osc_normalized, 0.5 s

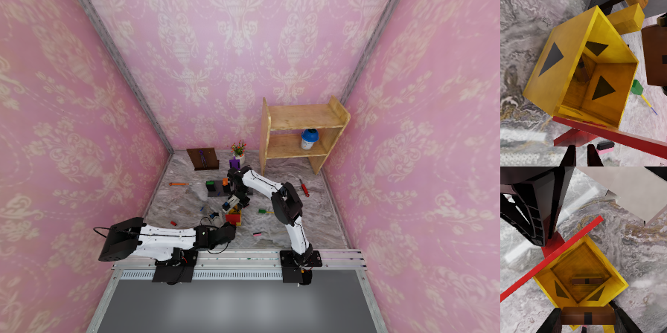R 224 23 105, -37 29 -88, 63 78 -1, 43. L 132 31 64, 53 -41 -74, 38 -67 64, 11. Camera -111 -54 898, 62 0 -79, 0 -100 0

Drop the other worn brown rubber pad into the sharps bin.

[-0.004, 0.000, -0.003, 0.003, -0.007, 0.002, 0.17, 0.000, 0.000, 0.000, 0.000, 0.000, 0.000, 0.78]
